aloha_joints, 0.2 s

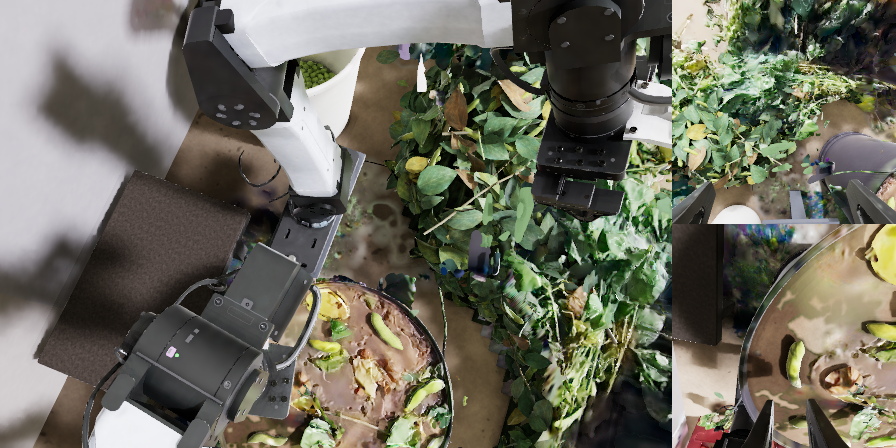R joints 82 80 72 -84 0 -21, 31 -17 359, 0 -4 -100, 97 22 -1, 25. L joints 14 77 96 -83 6 12, 277 277 494, 45 0 -89, -1 -100 0, 95. Camera 119 20 962, -10 25 -96, 94 35 -1
[0.237, 1.352, 1.680, -1.450, 0.108, 0.213, 1.00, 1.433, 1.391, 1.249, -1.466, 0.004, -0.369, 0.27]

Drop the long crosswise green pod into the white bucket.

[0.237, 1.352, 1.680, -1.450, 0.108, 0.213, 1.00, 1.436, 1.415, 1.175, -1.342, 0.005, -0.303, 0.28]
